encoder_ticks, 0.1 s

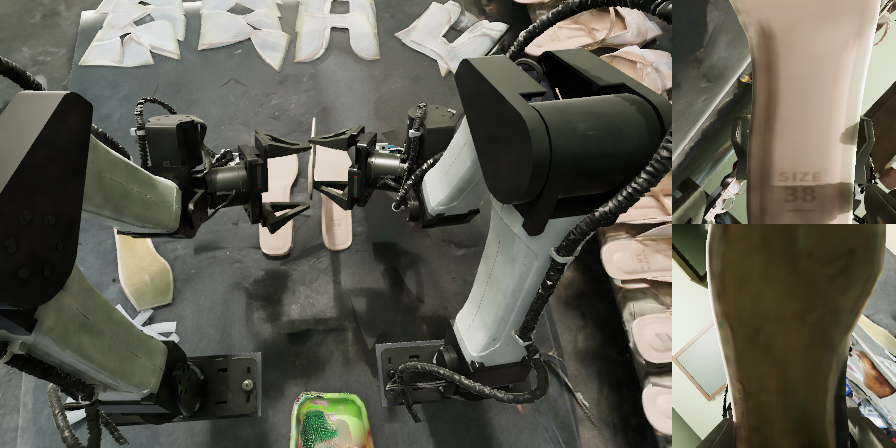R joints 4 122 30 58 -63 98, 322 -12 208, 30 92 -25, -66 1 -75, 71. L joints -3 109 28 34 66 -84, 289 13 226, 22 -93 -29, 66 -8 75, 93. Camera 46 -8 749, 30 -5 -95, -6 -100 3
2095,3431,2387,2703,1326,3161,71,2008,3284,2363,2439,2802,1091,93

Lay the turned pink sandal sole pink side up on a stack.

2095,3431,2387,2703,1327,3161,57,1987,3275,2346,2514,2758,1030,94
